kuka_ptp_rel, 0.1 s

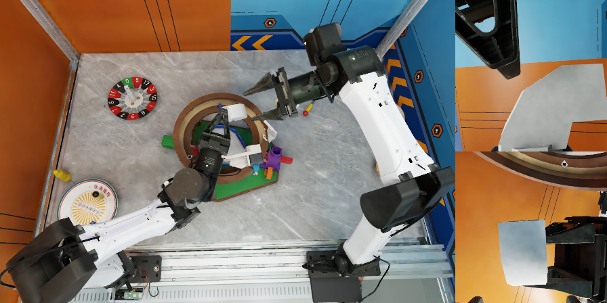R joints 16 111 114 -74 -67 94, 342 -45 312, -13 92 -37, -93 -24 -28, 53. L joints -55 87 40 61 -35 105, 326 21 294, 93 -30 18, 21 7 -97, 37. Camera 33 21 837, 36 -1 -93, -3 -100 0

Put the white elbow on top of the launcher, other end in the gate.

R: PTP_REL {A1 0.53, A2 -0.36, A3 -0.95, A4 1.66, A5 0.34, A6 1.06}
R: GRIP(53.8)
L: GRIP(0.0)
